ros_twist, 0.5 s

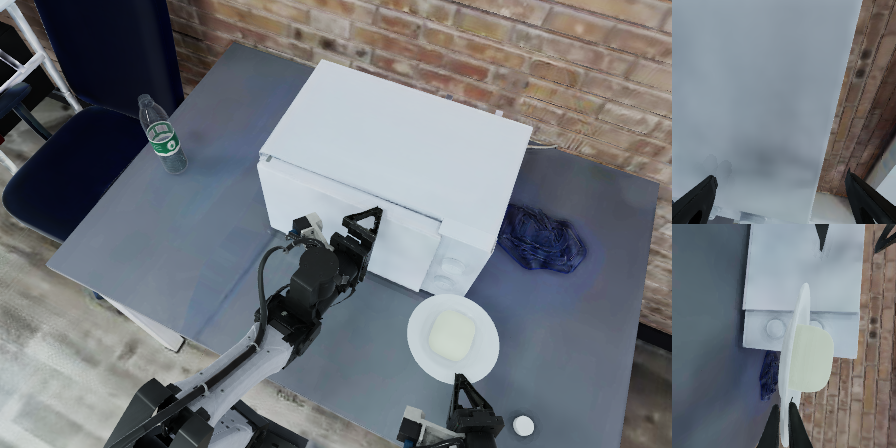R 225 -124 178, 84 46 -27, 26 7 96, 5. L 392 108 234, 97 -17 -18, 17 -3 98, 92. Camera 2 -6 971, 44 21 -87, 43 -90 0

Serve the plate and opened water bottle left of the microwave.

right_twist: {linear: {x: 0.028, y: 0.103, z: 0.001}, angular: {x: 0.00, y: -0.03, z: 0.40}}
right_gripper: {position: 0.000}
left_twist: {linear: {x: -0.128, y: -0.019, z: -0.014}, angular: {x: 0.01, y: 0.00, z: -0.28}}
left_gripper: {position: 0.092}
